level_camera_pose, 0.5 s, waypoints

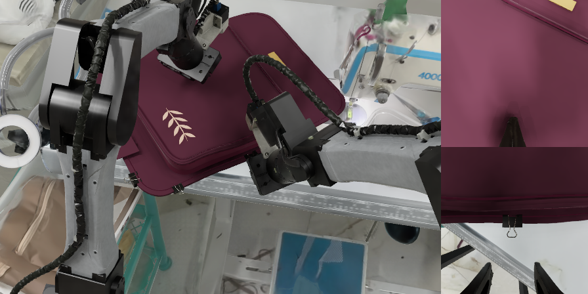R 81 785 501, -21 87 45, 91 0 42, 46. L -39 745 697, 22 91 35, 83 2 -56, 0. Camera 821, 0 82 58, 100 0 0
R520696375479587545591500542046 L490686424522591535583502444000

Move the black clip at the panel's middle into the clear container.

R517700382479587545591500542046 L491689422521593531582500443000
